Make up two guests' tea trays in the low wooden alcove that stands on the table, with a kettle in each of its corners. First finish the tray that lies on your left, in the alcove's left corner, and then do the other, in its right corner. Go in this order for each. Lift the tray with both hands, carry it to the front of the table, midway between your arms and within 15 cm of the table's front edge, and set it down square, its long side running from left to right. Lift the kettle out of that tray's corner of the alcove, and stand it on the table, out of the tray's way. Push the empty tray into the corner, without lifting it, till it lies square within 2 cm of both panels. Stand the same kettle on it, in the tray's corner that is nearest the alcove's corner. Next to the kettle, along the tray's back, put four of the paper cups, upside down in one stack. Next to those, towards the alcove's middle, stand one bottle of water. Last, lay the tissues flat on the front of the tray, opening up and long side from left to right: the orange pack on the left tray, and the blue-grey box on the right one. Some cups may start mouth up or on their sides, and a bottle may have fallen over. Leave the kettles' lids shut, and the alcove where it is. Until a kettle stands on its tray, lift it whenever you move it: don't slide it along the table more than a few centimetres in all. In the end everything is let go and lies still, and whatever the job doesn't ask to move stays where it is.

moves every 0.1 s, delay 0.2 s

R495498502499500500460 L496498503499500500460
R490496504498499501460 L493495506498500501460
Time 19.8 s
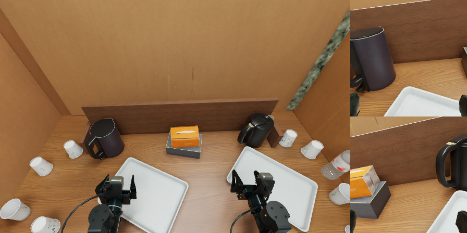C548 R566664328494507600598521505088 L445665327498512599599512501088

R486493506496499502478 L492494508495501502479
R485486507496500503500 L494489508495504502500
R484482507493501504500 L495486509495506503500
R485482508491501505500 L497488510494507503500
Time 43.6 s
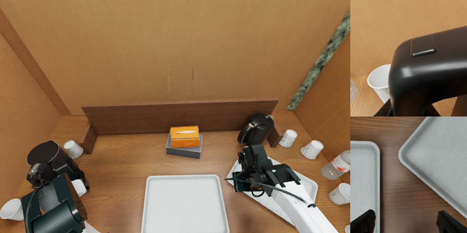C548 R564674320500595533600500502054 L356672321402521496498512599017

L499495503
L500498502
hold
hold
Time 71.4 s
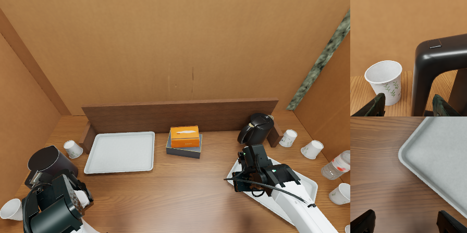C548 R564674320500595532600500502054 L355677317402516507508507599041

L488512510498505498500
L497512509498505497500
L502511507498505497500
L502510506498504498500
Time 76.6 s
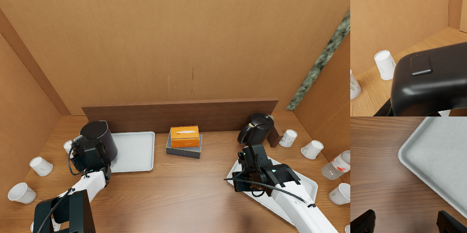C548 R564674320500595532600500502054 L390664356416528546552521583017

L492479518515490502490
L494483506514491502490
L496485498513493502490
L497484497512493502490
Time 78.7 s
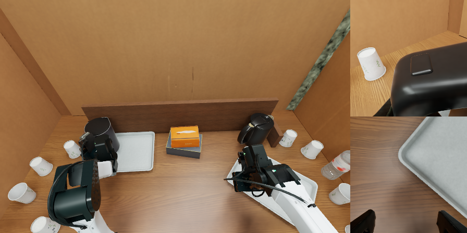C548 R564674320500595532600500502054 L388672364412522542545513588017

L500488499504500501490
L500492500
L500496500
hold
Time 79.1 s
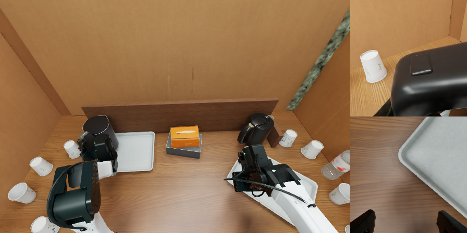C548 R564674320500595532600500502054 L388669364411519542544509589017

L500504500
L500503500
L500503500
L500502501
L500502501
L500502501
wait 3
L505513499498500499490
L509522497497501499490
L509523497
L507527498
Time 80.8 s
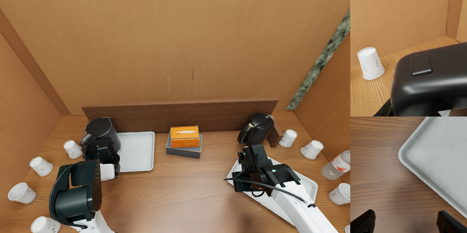C548 R564674320500595532600500502054 L390674363412519543546510588017

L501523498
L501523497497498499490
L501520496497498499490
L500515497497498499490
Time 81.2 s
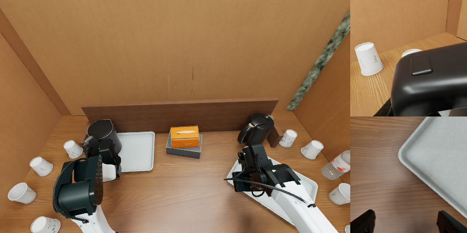C548 R564674320500595532600500502054 L391677363412519543546509589017

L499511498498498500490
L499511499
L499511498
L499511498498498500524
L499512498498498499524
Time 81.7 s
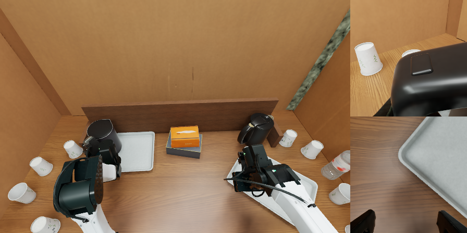C548 R564674320500595532600500502054 L391677363412518543545508589017

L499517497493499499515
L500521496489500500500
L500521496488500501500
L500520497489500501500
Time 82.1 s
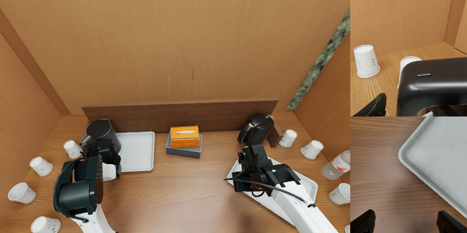C548 R564674320500595532600500502054 L390674364411515543544499590039

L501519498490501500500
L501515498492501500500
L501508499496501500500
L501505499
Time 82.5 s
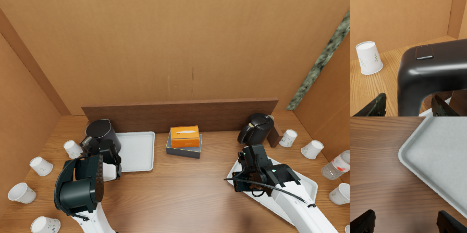C548 R564674320500595532600500502054 L390677363411517542543506590039

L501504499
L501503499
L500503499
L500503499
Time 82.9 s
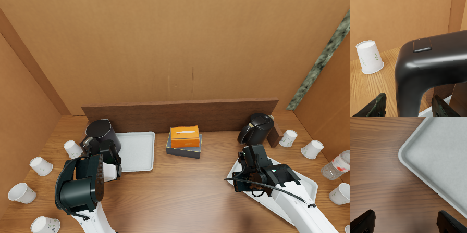C548 R564674320500595532600500502054 L390678363411518542544508590039

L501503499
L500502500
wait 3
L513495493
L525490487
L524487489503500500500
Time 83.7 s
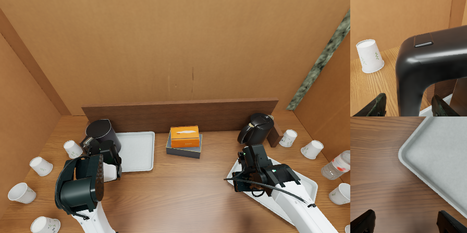C548 R564674320500595532600500502054 L391680362411519542544510589039

L522476488506500501500
L522478483504501501500
L512481475498506502500
L498482471496510502500
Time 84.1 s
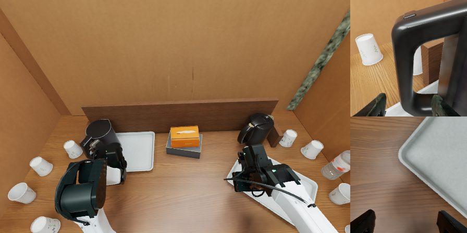C548 R564674320500595532600500502054 L400680359414522545549514586039

L487487472492515501500
L481491476490519500500
L483495484490522499500
L487497490492523499500
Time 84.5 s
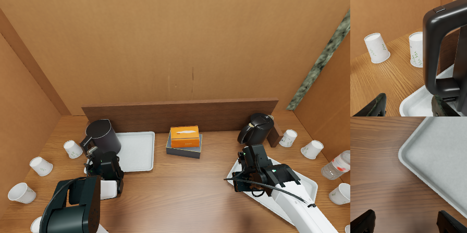C548 R564674320500595532600500502054 L398678348417525550555519581039

L488499496494523498540
L488500499495523498540
L484502507497523497527
L481503513498523497509
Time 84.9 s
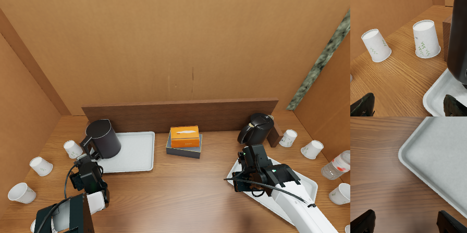C548 R564674320500595532600500502054 L389681341429536561570525567079

L478503516499524496500
L476500518500525496500
L474496518503526497500
L472495519506527496500
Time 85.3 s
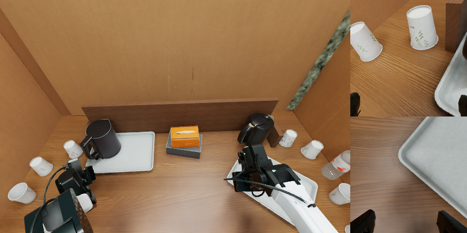C548 R564674320500595532600500502054 L381686341441544568581523555087

L471496519508528496500
L471495519510528496500
L473494519513528496500
L475492519514527497500
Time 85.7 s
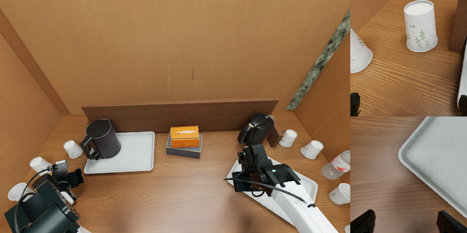C548 R564674320500595532600500502054 L368691344463547581593512535087

L477492519516525497500
L478491519517523498500
L483491522518522498500
L486491525519521498500
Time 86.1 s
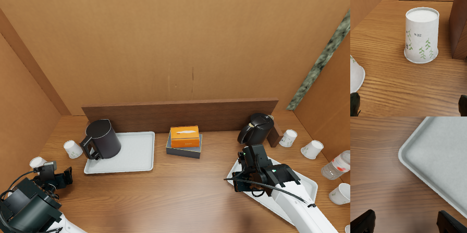C548 R564674320500595532600500502054 L358694350485538591599502515087

L497490528516518499500
L505490526512514497500
L509490524509510497500
L508489523507508498500
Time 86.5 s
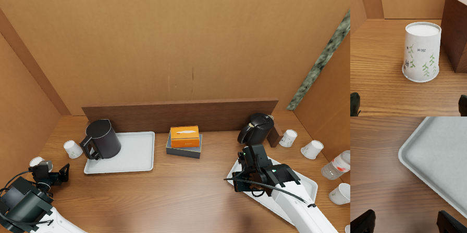C548 R564674320500595532600500502054 L354695356499525597600500501087

L507492521504506498500
L503493518502503499500
L500493516
L499494515
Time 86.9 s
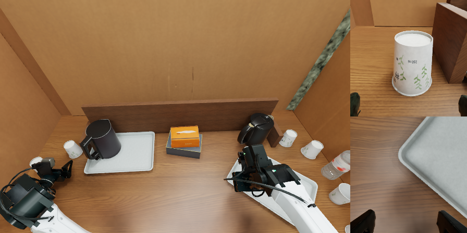C548 R564674320500595532600500502054 L357695362506520598600498495087

L498495514
L496495514
L495494514
L495494512
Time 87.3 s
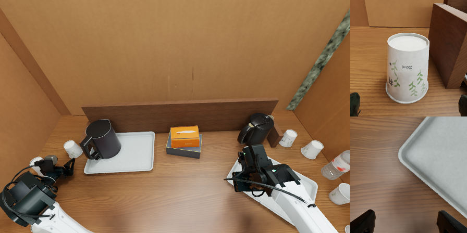C548 R564674320500595532600500502054 L358695365508520598600496493087

L495493509
L494493507
L494492506
L494492506
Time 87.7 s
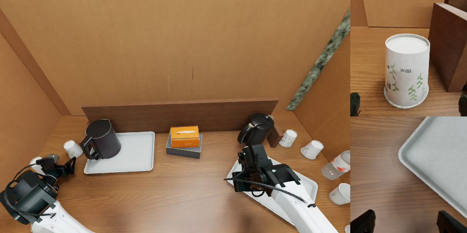C548 R564674320500595532600500502054 L359695367508520598600496493087

L495493506
L496494505
L498497503
L499499501
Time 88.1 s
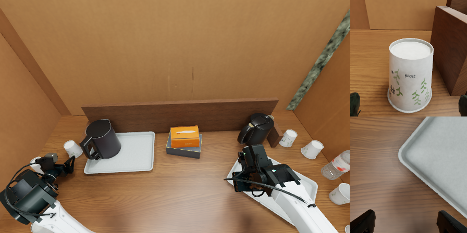C548 R564674320500595532600500502054 L357694368507519598600498493087

hold
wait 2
L502502514
L504505527
L505509536499500499500
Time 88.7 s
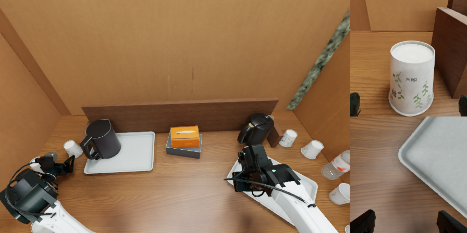C548 R564674320500595532600500502054 L357694369507518598600499494087

L505511537498499497500
L501509531498498498500
L498507526498497498500
L496503513499497499500
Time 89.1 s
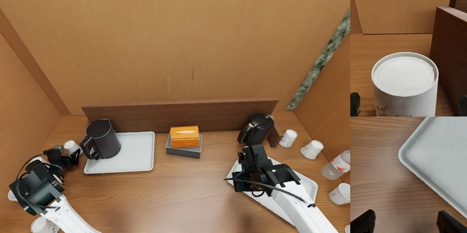C548 R564674320500595532600500502054 L360696382509518598600499492087

L495499502
L496498497
L496498497
L497498497
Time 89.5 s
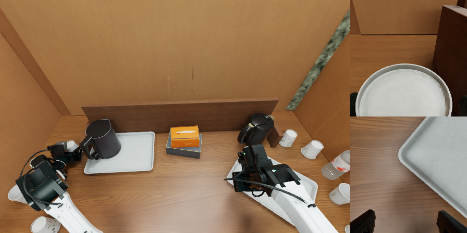C548 R564674320500595532600500502054 L360697385507519598600499493087

L497498497
L497498497500499500463
L497498497500499500463
L497498497500500500483
L499498498500500500492
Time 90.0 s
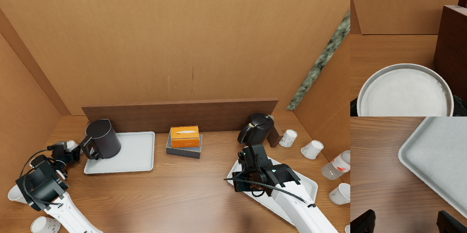C548 R564674320500595532600500502054 L359697385507519598600498493060

L500498499500500500492
L500497499500500500492
L500482499
L501466499501500501490
